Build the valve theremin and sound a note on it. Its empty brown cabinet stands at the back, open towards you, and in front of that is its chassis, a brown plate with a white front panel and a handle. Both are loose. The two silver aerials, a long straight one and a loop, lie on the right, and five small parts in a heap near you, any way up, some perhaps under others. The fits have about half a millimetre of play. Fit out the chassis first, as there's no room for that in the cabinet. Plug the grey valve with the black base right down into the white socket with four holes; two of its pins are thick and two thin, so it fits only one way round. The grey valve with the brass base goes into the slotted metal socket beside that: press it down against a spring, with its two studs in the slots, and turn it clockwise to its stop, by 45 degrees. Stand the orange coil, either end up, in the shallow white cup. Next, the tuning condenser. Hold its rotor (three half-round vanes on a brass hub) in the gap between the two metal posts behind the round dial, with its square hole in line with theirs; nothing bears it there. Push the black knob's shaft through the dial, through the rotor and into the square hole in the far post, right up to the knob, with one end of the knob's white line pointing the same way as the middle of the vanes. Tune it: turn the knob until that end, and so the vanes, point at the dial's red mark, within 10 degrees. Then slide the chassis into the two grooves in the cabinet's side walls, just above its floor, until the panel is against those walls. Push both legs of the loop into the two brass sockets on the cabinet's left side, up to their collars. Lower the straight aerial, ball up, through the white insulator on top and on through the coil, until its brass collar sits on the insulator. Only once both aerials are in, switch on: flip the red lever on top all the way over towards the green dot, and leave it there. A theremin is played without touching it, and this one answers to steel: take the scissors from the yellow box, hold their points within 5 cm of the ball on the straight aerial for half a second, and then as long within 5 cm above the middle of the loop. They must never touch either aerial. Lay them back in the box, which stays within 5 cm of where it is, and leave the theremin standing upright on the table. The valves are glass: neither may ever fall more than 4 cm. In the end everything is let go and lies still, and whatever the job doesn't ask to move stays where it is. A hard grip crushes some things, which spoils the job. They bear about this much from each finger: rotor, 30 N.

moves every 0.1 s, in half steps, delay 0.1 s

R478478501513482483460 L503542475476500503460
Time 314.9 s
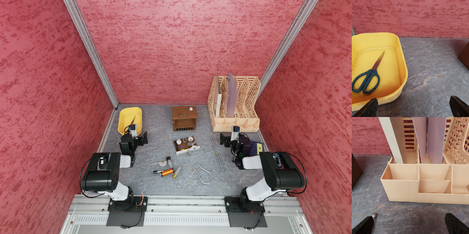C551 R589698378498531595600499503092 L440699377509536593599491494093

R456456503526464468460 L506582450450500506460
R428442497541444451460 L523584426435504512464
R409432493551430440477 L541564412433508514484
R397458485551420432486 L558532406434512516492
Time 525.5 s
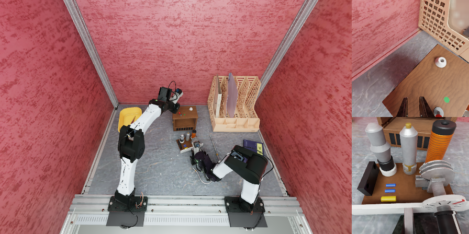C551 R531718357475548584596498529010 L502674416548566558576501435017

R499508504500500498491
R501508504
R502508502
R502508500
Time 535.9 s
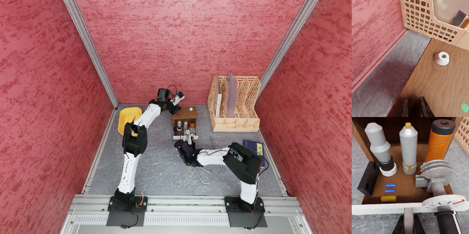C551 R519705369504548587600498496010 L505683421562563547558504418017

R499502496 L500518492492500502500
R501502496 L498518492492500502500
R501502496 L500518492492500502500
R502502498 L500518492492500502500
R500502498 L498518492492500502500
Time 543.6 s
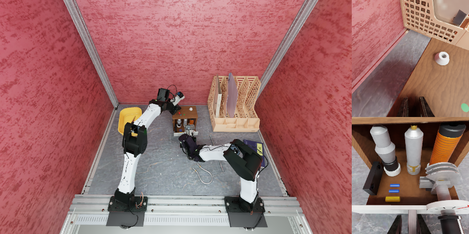C551 R519705377495549587600500506019 L504683421561564547558504419017

R511504504502508498500 L500518492492500502500
R513504505502510498500 L498518492492500502500
R511504504502508498500 L500518492492500500500
R509504504502508498500 L500518492492500500500
R509504502502506498500 L500518492492502502500
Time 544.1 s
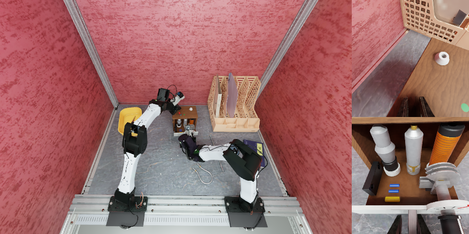C551 R519705377496549587600499505019 L504683421561564547558504419017

R509504502 L500518492492502502500
R509504502 L500518492492500500500
R509504502 L500518492492500500500
R509504502 L500518492492500500500
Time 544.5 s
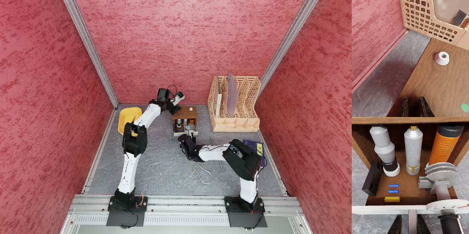C551 R519705377497549587600499504019 L504683421561564547558504418017

R509504502 L500518492492500500500
R509504502 L500518492492500500500
R509504502 L500518492492500500500
R509504502 L500518492492500502500
R509504502 L500518492492500500500
R509504502 L500518492492500500500
R509504502 L500518492492500500500
R509504502 L500518492492500500500
R506496507504504501500 L500518492492500500500
R504486511511506504500 L500518492492500500500
R506488509513506505500 L500518492492500500500
R506490507515504505500 L500518492492500500500
R508500498513502501500 L500518492492500500500
R512510491510502498500 L500518492492500500500
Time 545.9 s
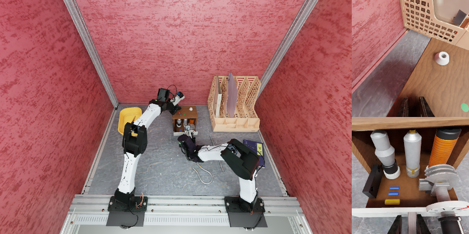C551 R519705378497545589600501503019 L504683421561564547558504419017

R512514487507502494500 L500518492492500500500
R513518485503500493500 L500518492492500500500
R512516487500498492500 L500518492492500500500
R512516487498498490500 L500518492492502500500
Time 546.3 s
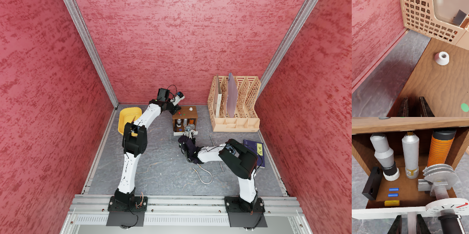C551 R519705378498541591600502501019 L504683421561564547558504419017

R511516492498498490500 L500518492492502500500
R509518496496496491500 L500518492492500502500
R507518505496496491500 L498518492492500502500
R507516513496496491500 L498520492492500502500
